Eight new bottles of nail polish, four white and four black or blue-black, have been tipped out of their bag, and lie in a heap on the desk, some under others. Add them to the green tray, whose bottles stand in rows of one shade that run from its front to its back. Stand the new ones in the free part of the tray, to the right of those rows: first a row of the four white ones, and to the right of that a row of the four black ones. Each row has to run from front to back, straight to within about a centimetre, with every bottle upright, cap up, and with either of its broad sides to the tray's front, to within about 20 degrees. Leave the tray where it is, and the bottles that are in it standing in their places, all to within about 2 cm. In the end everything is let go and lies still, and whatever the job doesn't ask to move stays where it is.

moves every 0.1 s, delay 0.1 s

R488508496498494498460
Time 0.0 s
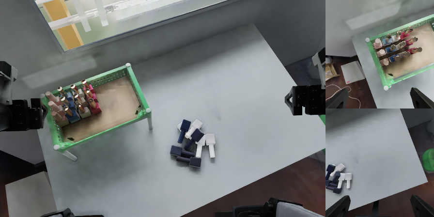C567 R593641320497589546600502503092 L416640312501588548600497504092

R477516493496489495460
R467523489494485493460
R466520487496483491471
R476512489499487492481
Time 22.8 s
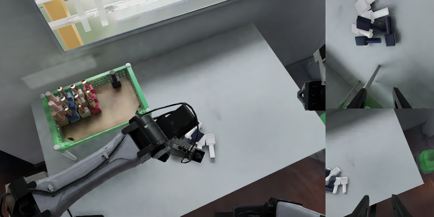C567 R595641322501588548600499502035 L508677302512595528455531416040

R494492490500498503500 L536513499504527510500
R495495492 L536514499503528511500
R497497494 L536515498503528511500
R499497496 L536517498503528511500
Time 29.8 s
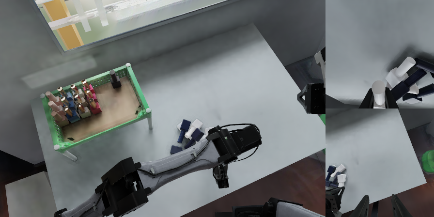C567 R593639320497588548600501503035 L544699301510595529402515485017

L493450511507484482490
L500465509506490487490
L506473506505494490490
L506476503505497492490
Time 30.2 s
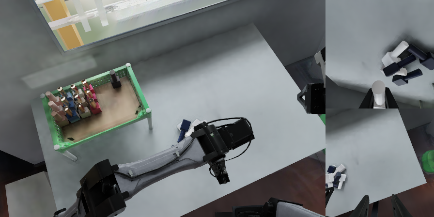C567 R593639320497588548600501503035 L540689303515593534407526472017

L505477502504498493490
L504477502504498494490
L504477501504499494490
L504479501503499495490
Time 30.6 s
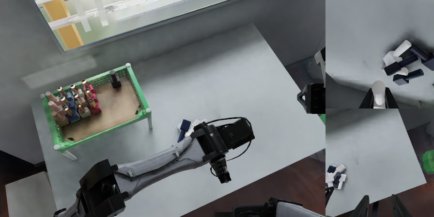C567 R593639320497588548600501503035 L540688304517592536409528471017

L504485500502500496490
L503495500
L503499500
L502500500
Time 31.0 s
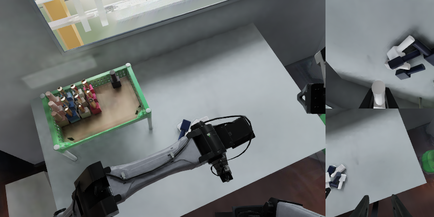C567 R593639320497588548600501503035 L540684305520590538410532470017

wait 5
L496491504502494495490
L490482508503488490490
L483475510504483485490
L477472511505480483490
L475473515505478482490
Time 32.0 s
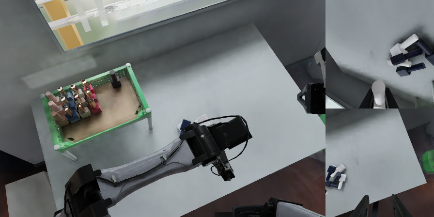C567 R593639320497588548600501503035 L538677305526586543418543462017

L476477518505477482490
L477480518505476482490
L477482518505476482490
L476481517505476481490
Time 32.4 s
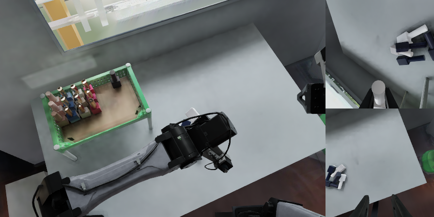C567 R593639320497588548600501503035 L532669309530580552434557450017

L475480518506477481490
L474479518506477480490
L474479518506477480490
L474480518506477480490
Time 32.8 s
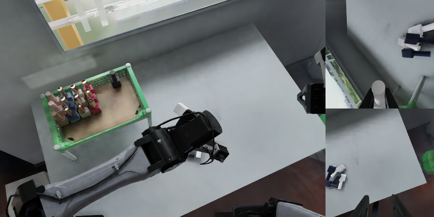C567 R593639320497588548600501503035 L523661314532571563460570441017

L474481518506476480490
L473482517506476480490
L472483517506476479490
L471483517506477479490
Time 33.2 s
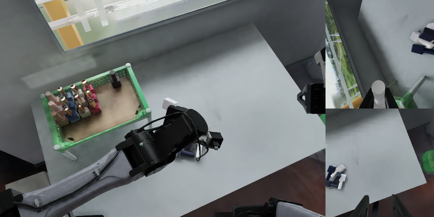C567 R593639320497588548600501503035 L516655318529562572486578439017

L470483518507477479490
L470483518507477479490
L470483517507477479490
L470484516507476479490
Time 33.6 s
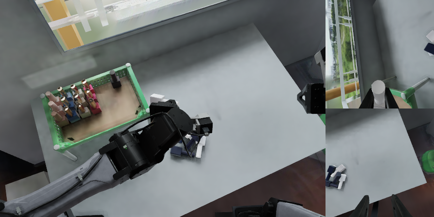C567 R593639320497588548600501503035 L509649321525555580510581442017

L469485516507476478490
L468486516508476478490
L467487516508477479490
L467487515508477479490
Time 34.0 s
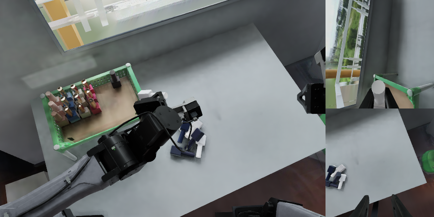C567 R593639320497588548600501503035 L499644326516545588539579452017

L467487515508477478490
L466488514508477478490
L466489514508477478490
L466491514508477478490
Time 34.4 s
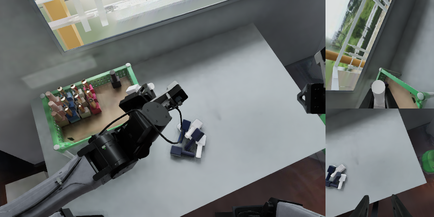C567 R593639320497588548600501503035 L491639329507539592560572465017

L466492514508477479490
L465494513509477479490
L465495512509478479490
L465496512509478479490
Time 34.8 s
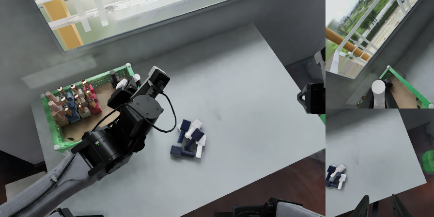C567 R593639320497588548600501503035 L482636334495533594578560483017

L465497513510478479490
L465500513510478479490
L465503513510478479490
L466508514510478479490
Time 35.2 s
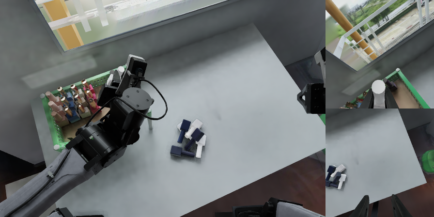C567 R593639320497588548600501503035 L472634337482528594590544504017

L466513515510478480490
L468521517509478480490
L469530519508478481490
L472541520507480483490
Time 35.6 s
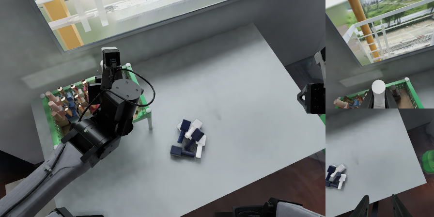C567 R593639320497588548600501503035 L462633341468525592594523526017

L474548520507481484490
L480542516506485488490
L484542515505488490490
L487540513504490491490
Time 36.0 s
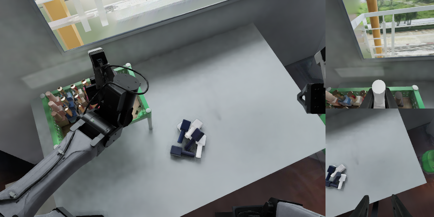C567 R593639320497588548600501503035 L455644347458526587591507542017

L488541511503491493490
L490540508501493496490
L493537505501495498490
L494532503500496499490
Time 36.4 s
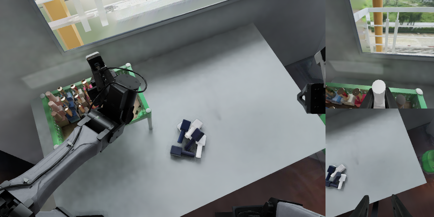C567 R593639320497588548600501503035 L452652349455527585588500547017

L494529503500496500490
L493525502500497501490
L493525502499497501490
L493525501499497502490
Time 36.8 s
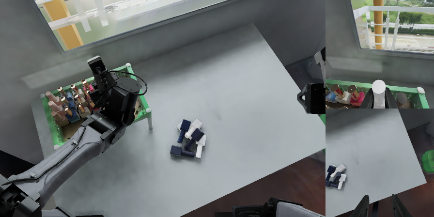C567 R593639320497588548600501503035 L452656350455527585588497548017

L494525501498497502490
L494527500498497502490
L494526500498497503490
L494523500498497503490
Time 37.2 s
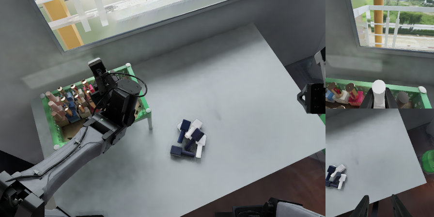C567 R593639320497588548600501503035 L452659350455527585588496548017

L493520500498497503490
L493517499498497503490
L493517499497497503490
L493518498497497503490
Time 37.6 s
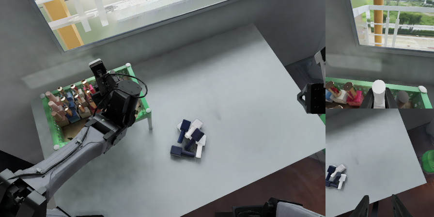C567 R593639320497588548600501503035 L453660351455526585588496548017

L493518498497497503490
L493516498497497503490
L495509499
L497502500
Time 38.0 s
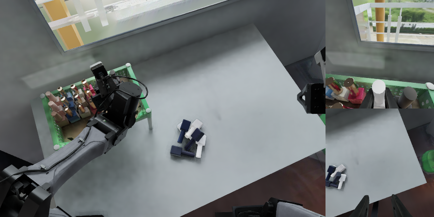C567 R593639320497588548600501503035 L451664350453528584587500549017

hold
hold
hold
hold
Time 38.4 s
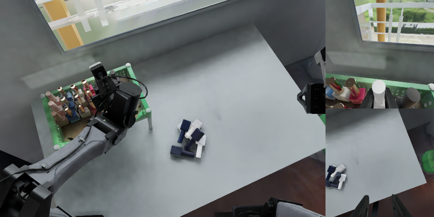C567 R593639320497588548600501503035 L451664350452527583586500550016

L500503499
L499507497
L499509497
L500508498
L501505500
L501504501
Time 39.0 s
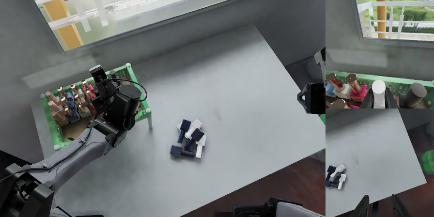C567 R593639320497588548600501503035 L450667349451528583586500551016

L501503500
L501502500
hold
hold
